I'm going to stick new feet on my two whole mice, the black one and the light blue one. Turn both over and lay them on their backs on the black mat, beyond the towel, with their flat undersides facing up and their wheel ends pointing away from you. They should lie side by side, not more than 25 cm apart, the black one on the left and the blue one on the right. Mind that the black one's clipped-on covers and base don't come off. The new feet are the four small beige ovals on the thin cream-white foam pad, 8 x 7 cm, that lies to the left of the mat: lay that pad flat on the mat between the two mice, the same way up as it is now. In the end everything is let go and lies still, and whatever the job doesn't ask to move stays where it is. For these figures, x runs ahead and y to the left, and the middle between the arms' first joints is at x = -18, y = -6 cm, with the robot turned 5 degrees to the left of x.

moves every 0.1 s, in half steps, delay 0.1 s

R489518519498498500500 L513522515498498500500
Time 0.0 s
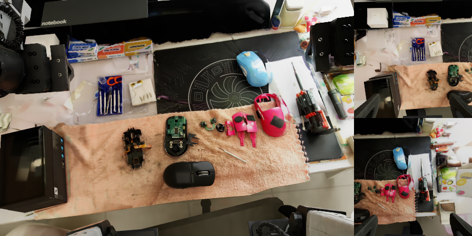C566 R561602324498592539599498510094 L434597315498587549600499505094

R477538540494496500500 L528542532
R474548552494496500500 L533552540498496498500
R470554562494496498494 L533552548500492498495
R471552564496498498494 L528550554502488500495
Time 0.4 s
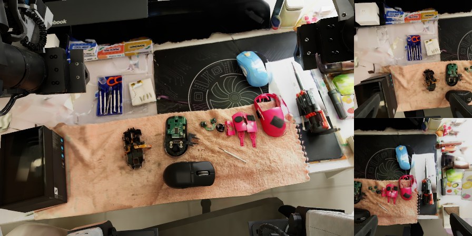C566 R558608329496594534599499514093 L439604318500589545600498503093

R471552568498498496500 L532556560502486500500
R480538553 L521542548502488500500
R480542551498500498495 L519542547504486500500
R478544553498498498495 L521546550504486500500
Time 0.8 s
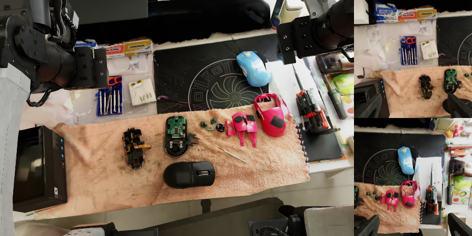C566 R553616337496595530598499517088 L444613325500590543600498505089

R472558560496496498500 L532558554502486498500
R479548549 L525548546500488498500
R481550547496498498495 L521548546502488498493
R481552547494498496495 L523550546502486500493
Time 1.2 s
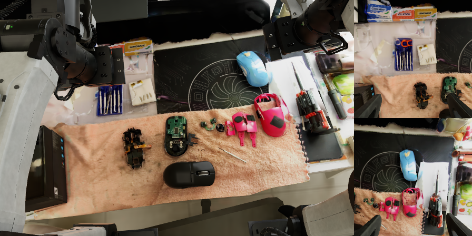C566 R550624344495596527598499521083 L449622331499591541600498508088

R474564552492496495500 L531562550500488500500
R479550543494496496500 L523552540500490500500
R481548541496496498500 L521554540500488500495
R483548543498494498500 L521554540500486500495
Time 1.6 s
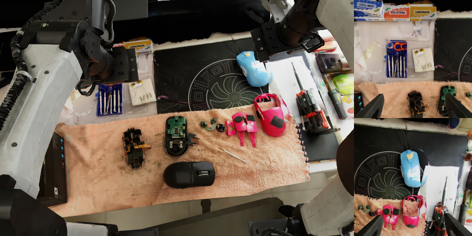C566 R546635349496598520597499524080 L454631336498592539599497511082

R479564547494492496500 L529568546498486498500
R481552539494492496500 L522558534498488498500
R484552533496490496500 L518562531498488500500
R488552529498488496500 L516562531500486500500
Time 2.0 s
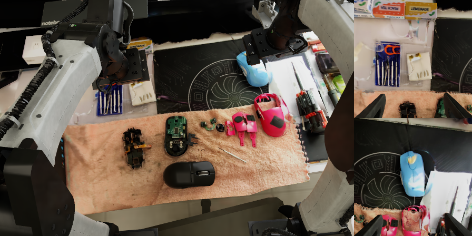C566 R544646353496599514597500526080 L458641341497593537599497515078

R488560529498486496500 L522572536498486500500
R488558521494488496500 L518564527496488500500
R491542511496490498500 L511558521496490500500
R494520504498492498500 L505546514500490500500
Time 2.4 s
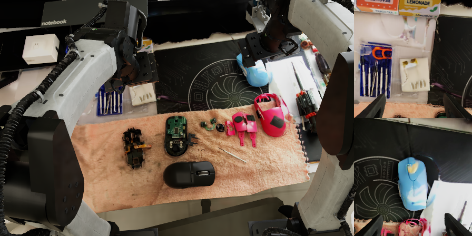C566 R543653357496599512596500530080 L461651345497594534598497519078

R496508502498494498500 L503546512500490500500
R496508498498494498500 L503544508498492500500
R496508496498496498500 L505540508498492502500
R496508496 L504534506498494502500
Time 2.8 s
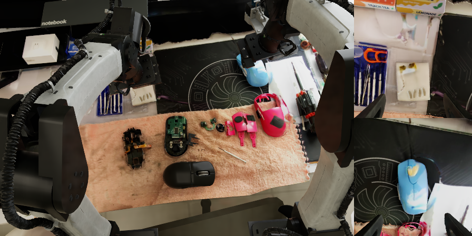C566 R543654358496599513595500531080 L461656346496594534597496522078

R496508496 L504530504498494502500
R498506496 L502530502496494502500
R500506496 L502530500496494502500
R502506498 L502530500496496502500
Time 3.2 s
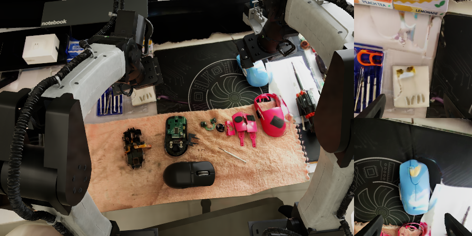C566 R542654358496599513595499532080 L462659348496594534597496523078

R502506498 L502526498
R502504498 L500520498
L500516496
L500514496
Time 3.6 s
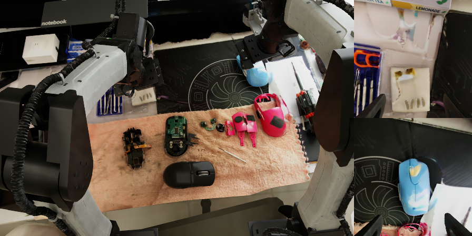C566 R542655358497599512595499532080 L462661348496594533597495524078

L500514496
L500514496
L500514496
L498508496
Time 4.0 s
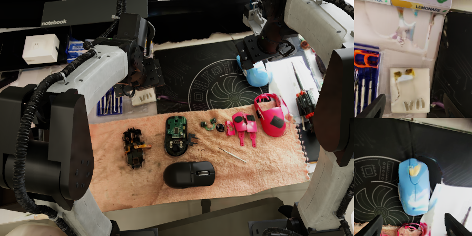C566 R542655358497599512595499532080 L462662348496594533597496524078

L498504498
hold
hold
hold
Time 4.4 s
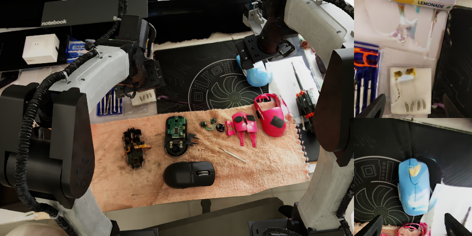C566 R542655358497599512595499532080 L462663347495595532597497525078

R497514510498496500500 L496506500496500500500
R496528522498492500500 L494514500492500501500
R496544528500492500500 L490520499490500501500
R493546536504494502500 L490518499490500501500
R493532538510496503500 L490508501494500502500
R492530531510496503500 L494500504494502502500
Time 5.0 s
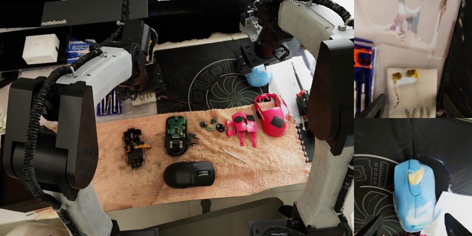C566 R542663359497600508594500535080 L462668346494596527597499525078

R494524524508498503500 L494498504
R495524516 L494500504
R495516514 L494502502
R495508512 L494504500494502502500
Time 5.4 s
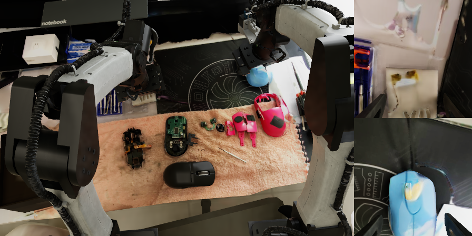C566 R542667362497599510594499535080 L462668346494596527597499525078

R495504510502498502495 L494506500494502502500
R495502508502498502495 L494506500494502502500
R496502506502498502493 L494506500494502502500
R495500508502498502493 L494506500494502502500
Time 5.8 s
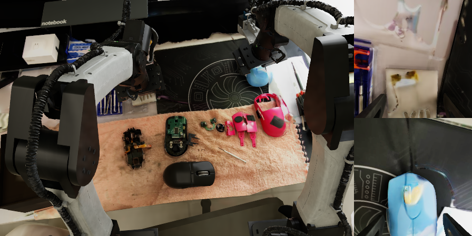C566 R542668362497599511593499536075 L462668347494596527597499525078

R496500506502500502493 L494506498494502502495
R498500506502500502493 L492506495494502502495
R498498506502500500493 L492506493494502502493
R498498504502500500493 L492506493494502502493
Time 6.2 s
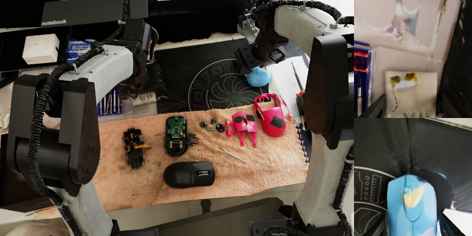C566 R542668362497599511593499536065 L462668347494596527597499525073

R498498502500500500493 L492506495494500502493
R498498502500500500493 L490506493496500502493
R498498502500500500493 L490506493496500502493
R500496502500500500493 L491506491496500502493
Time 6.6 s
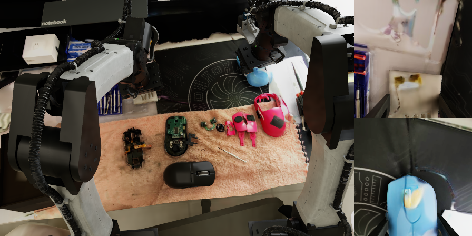C566 R542668363497599511593499536055 L463668348495596526597498524062

R500496502500500500493 L491506491496500502493
R502496502500500500493 L493504491496498502495
R502496502500500500495 L499502492498500502495
R502496502500500500495 L499502492498498500506
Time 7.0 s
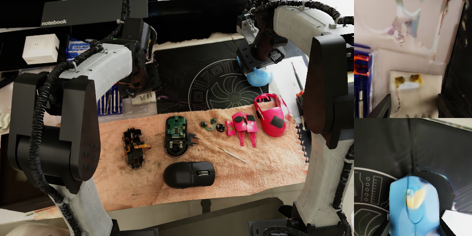C566 R541668363497599511593499536051 L461669348494596526597499524061

R502472498502502504506 L500502494
R502450496502504506500 L500502494
R502440494503514518500 L500502494
R501432490506524530500 L500502494
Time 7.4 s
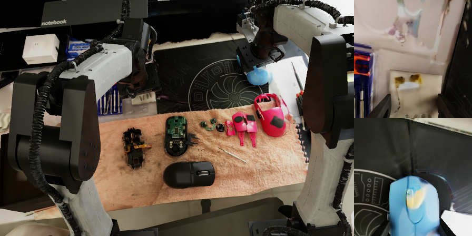C566 R541667363496599512593499536051 L461669348494596526597500524061

R503430482507532541500 L502484494
R506422478509538545500 L502468494
R502426474509540549500 L512446497
R496434476506538553500 L524424504
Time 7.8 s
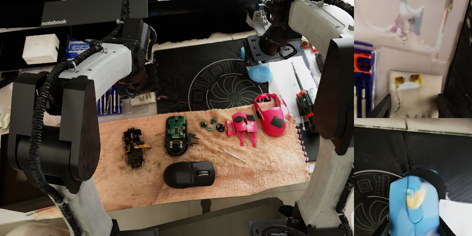C566 R543661362484598514596513524051 L461669347493597523597501525061

R493438479508536555500 L553412518506504496500
R493438483510536555500 L574410527510508497500
R493434485510536555500 L596420527510510495500
R491428487512534557500 L605436523508508495500
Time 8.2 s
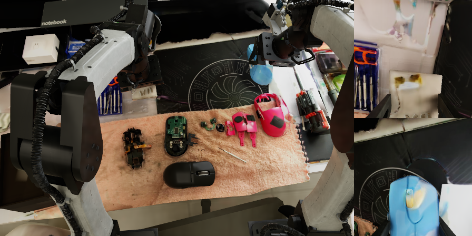C566 R544657357466592518594533507051 L465660348492597522598503522061

R488438493513524543500 L573460517504502494500
R491440491511522545500 L571470515504500496500
R491440489511524547500 L579470518504502496500
R493436481510526555500 L596466529508504495500
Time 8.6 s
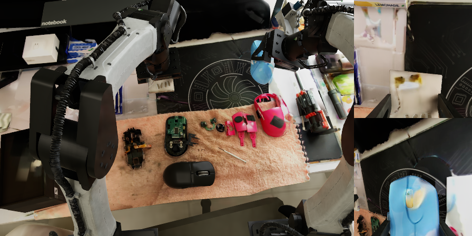C566 R543653355452584524586550495051 L476657350493598521599503516061

R497432480510528557500 L612466530511506493500
R493426483512526559500 L610474526509506493500
R491426485512524559500 L605480523507504492500
R491428483512522561500 L597488523506502494500
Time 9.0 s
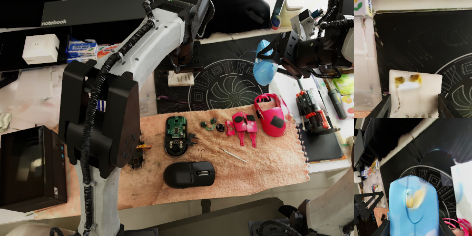C566 R544649352439572532571568483051 L491656354495597522599503511060

R491428481512520563500 L591496520506504494500
R491428481512518563500 L579504516506502494500
R491428483512514561500 L567508513509502493500
R491434489513510547500 L549500511509500493500
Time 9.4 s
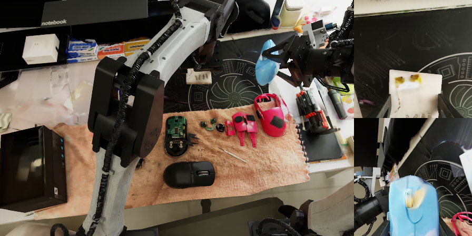C566 R543646349427555540548584474051 L502660356495598521600504507060

R491434489513508545500 L541498515511498491500
R491436487513506543500 L539498519513496491500
R493440485511506541500 L541498519513496491500
R493442485511504541500 L541500519513498491500
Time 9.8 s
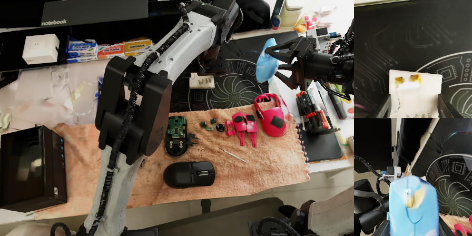C566 R542643348421541546530591471051 L503664355493598519600505506060

R493444487511504539500 L539500517513498489500
R493444485511502537500 L537498517513498489500
R495444488514500531500 L535496516513498489500
R495442488514500531500 L531502512511498491500
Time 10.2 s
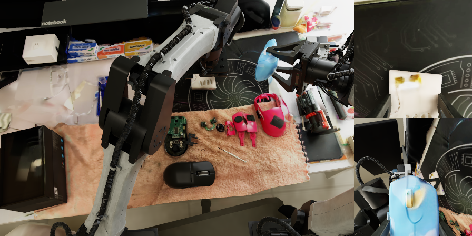C566 R541641347417528549512594467051 L504666356494598520600505507060

R493444487514500535500 L530506508511498491500
R493450485512500527500 L530506508509498491500
R495454488513498519500 L530500508509498491500
R499462490511496509500 L531492510511498491500
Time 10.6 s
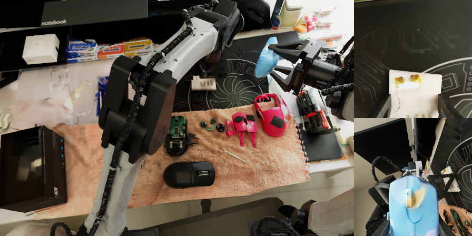C566 R540638347416516552498595468051 L504668356494598520600505507060

R497474486510496507500 L531492510511498491500
R497484484508496505500 L529494510509498491500
R497486484508496503500 L531494510509498491500
R499488486508496501500 L531494510509498491500
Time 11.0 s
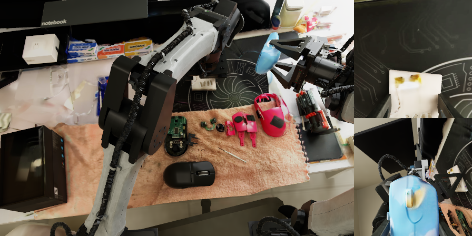C566 R540636347415513552496595470051 L504668356494598520600505507060

R501486492506498500500 L531492510511498491500
R500488494506498498500 L531492510511498491500
R500490496 L531494510509498491500
R500492498 L529494510509498491500
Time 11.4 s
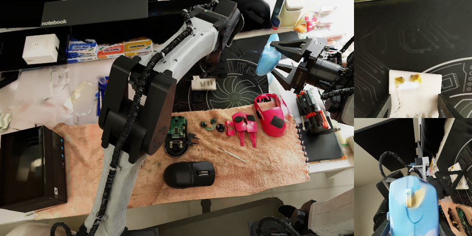C566 R540635346414511551495596471051 L504668356494598520600505507060

R500494500 L529494510509498491500
L531492510511498491500
L531492510511498491500
L531494510509498491500
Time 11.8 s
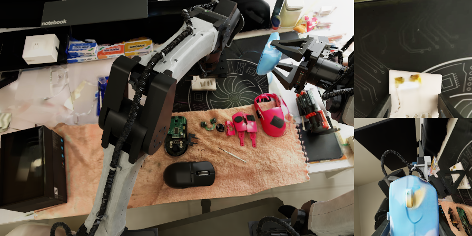C566 R540634346414510551495596472051 L505668356494598521600504507060

L528494508509500493500
L520494503504500494500
L510494501
L502494500
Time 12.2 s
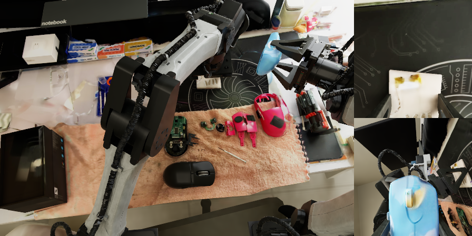C566 R540634346414511551496596473051 L508668357497597524600502507060

L500494500
L500494500
L500494500
L500494500
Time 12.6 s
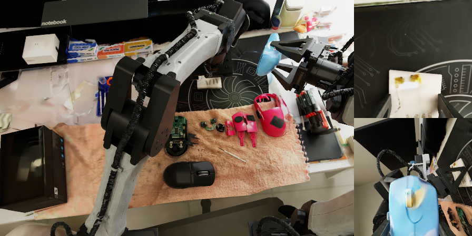C566 R540634346414511550496596472051 L508668357497597524600501507060

L500496500
L500496500500500500518
L500496500500500500518
L500496500500500500511
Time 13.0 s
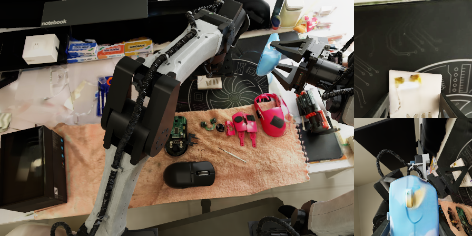C566 R540634346414511550496596472051 L508668357497597524600501507072

L498494500
L500496500
L500496500
L500476500
L500454502
L502438498503498492500
L504428494503496482500
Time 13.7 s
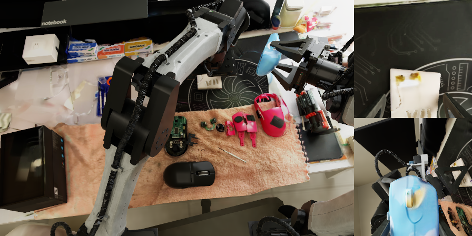C566 R540634346414511550496596472051 L509666358498597524600501507077

L503432484502492470500
L505422482505488458500
L503420482508486450500
L511422491510484445500
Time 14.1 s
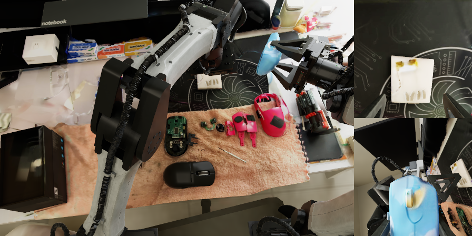C566 R540634346414511551496596472051 L508661354507597521599490511077

L521426491510486441500
L529428492510488439500
L531426488510490437500
L533422488512490437500
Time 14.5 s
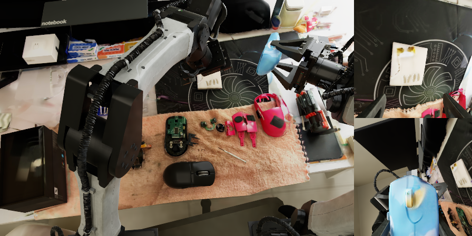C566 R540634346415511551496596472051 L508654350528593522593468519077

L533418486512492437500
L535414488513494435500
L535414486513496435500
L535414484511496435500
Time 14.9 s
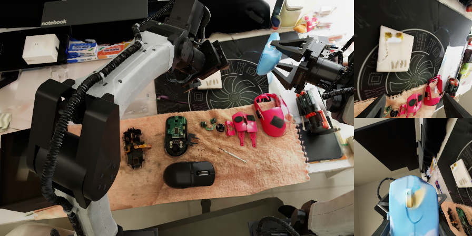C566 R540634346415511551496596472051 L510649345550584524580445525077

L535414482511498435500
L537412483511500433500
L537410483513502433500
L537410483513504433500
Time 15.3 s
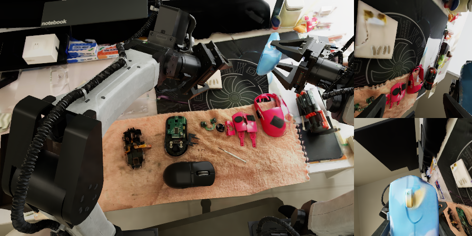C566 R540634346415511551496596472051 L512644340569568525562427530077

L539408485513506433500
L539406487515508433500
L539406489515510433500
L537406489515512433500
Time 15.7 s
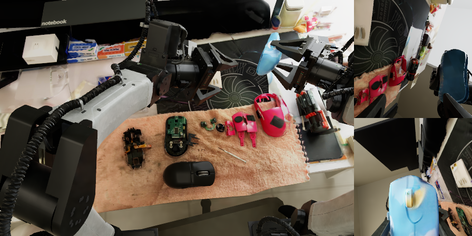C566 R540634346415511551496596472051 L517640337584548524539414534077

L533410492518512441500
L528420496518512449500
L524438498517512457500
L524456496513512463500
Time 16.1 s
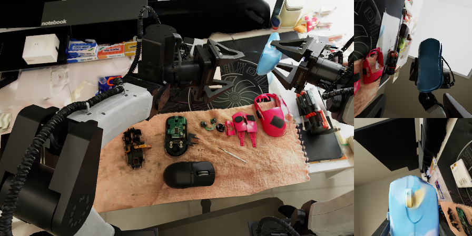C566 R540634346415511551496596472051 L521631337594525523517407531077

L517476493510510475500
L509480491509508483500
L503480490511506489500
L503486490511506493500
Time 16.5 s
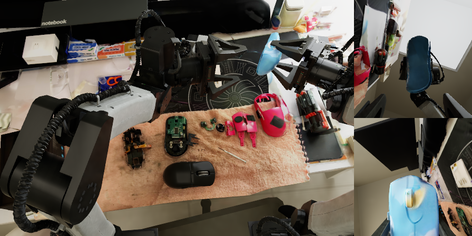C566 R540634346415511551496596472051 L523629338597515521508405531077

L501492490508506495500
L501496490508504495500
L501496492508504497500
L500498496506502498500
